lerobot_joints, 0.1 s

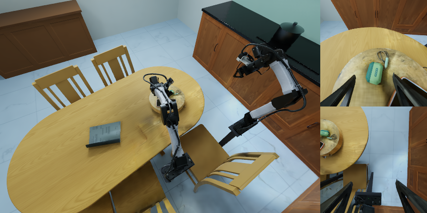R joints -13 78 98 -85 -7 -12, 277 -349 314, 45 3 -89, 3 -100 -1, 92. L joints -12 142 125 -46 48 58, 529 67 116, 15 -79 -60, -99 -14 -6, 78. Camera -84 501 1007, 48 -27 -84, -49 -87 0
{"right_j1.pos": -12.9, "right_j2.pos": 78.4, "right_j3.pos": 98.5, "right_j4.pos": -84.6, "right_j5.pos": -6.9, "right_j6.pos": -12.4, "right_grip.pos": 100, "left_j1.pos": -12.3, "left_j2.pos": 141.9, "left_j3.pos": 125.1, "left_j4.pos": -45.7, "left_j5.pos": 48.3, "left_j6.pos": 58.4, "left_grip.pos": 85}

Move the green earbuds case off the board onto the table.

{"right_j1.pos": -12.9, "right_j2.pos": 78.4, "right_j3.pos": 98.5, "right_j4.pos": -84.6, "right_j5.pos": -6.9, "right_j6.pos": -12.4, "right_grip.pos": 100, "left_j1.pos": -12.7, "left_j2.pos": 144.3, "left_j3.pos": 126.7, "left_j4.pos": -45.4, "left_j5.pos": 49.0, "left_j6.pos": 59.5, "left_grip.pos": 85}
